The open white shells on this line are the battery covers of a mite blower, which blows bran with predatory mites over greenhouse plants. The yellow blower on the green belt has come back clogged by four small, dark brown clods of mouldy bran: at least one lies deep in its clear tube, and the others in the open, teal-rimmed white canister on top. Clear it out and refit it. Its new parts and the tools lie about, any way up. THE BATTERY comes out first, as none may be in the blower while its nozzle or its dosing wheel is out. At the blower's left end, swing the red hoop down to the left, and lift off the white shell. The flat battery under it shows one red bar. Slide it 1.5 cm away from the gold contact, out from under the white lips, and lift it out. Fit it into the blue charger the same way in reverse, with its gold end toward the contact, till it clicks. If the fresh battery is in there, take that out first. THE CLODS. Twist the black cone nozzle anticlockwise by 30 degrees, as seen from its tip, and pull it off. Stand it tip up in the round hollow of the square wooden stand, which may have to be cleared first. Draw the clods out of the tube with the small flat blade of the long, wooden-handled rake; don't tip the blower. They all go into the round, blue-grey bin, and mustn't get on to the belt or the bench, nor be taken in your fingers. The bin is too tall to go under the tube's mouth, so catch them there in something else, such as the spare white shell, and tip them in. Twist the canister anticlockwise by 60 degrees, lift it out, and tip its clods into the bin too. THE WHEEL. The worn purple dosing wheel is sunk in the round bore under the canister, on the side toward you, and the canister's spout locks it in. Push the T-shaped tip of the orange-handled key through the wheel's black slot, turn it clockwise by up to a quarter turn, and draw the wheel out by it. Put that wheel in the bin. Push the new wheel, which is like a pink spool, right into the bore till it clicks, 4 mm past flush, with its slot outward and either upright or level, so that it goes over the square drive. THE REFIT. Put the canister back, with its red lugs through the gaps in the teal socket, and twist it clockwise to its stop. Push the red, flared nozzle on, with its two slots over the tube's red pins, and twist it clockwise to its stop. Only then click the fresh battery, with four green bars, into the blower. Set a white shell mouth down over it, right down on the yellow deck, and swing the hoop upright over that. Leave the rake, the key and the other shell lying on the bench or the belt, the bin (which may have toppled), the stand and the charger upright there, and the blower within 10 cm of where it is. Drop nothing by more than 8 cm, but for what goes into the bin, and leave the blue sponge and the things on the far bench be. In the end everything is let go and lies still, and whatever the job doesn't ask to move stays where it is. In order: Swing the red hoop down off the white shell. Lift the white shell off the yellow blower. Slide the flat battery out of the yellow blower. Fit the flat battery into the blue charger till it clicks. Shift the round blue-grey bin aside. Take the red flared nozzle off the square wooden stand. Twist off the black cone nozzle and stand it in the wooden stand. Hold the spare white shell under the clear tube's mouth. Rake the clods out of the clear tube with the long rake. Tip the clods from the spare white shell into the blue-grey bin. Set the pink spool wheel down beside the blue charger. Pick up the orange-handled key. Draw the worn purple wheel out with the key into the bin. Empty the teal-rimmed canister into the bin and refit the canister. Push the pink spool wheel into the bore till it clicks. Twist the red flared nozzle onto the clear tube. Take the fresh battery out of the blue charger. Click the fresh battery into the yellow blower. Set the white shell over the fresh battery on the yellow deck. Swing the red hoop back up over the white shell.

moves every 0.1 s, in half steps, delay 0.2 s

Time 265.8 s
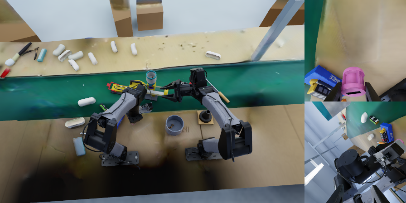C561 R509685363404527508517579441041 L468730342486599493547501412033

L473532482496500516490
L473524482495500515490
L470522478493500516490
L469516476491500517490
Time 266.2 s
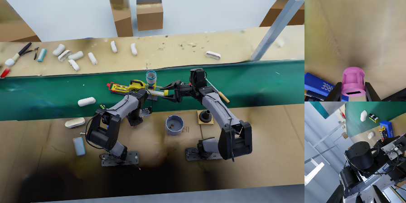C561 R509685363404526507517578440041 L467736341483598491548500412033

L468510475491500517490
L469504476491500517490
L468502475491500517490
L468502475491500517514
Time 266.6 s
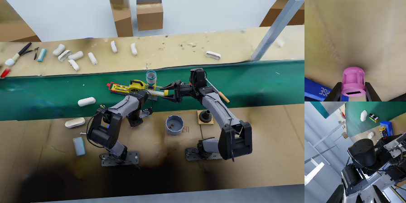C561 R509685363404526507517578440041 L467739341483598491548500412033

L468502475493500516514
L471502475492502514513
L479498480493500511500
L487494487495500508500
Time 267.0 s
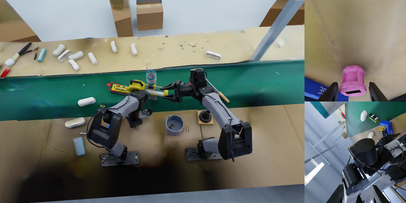C561 R509685363404526507517578440041 L466739340480598490548501412046

L492494486496500505500
L496496489
L498498492
L500498496
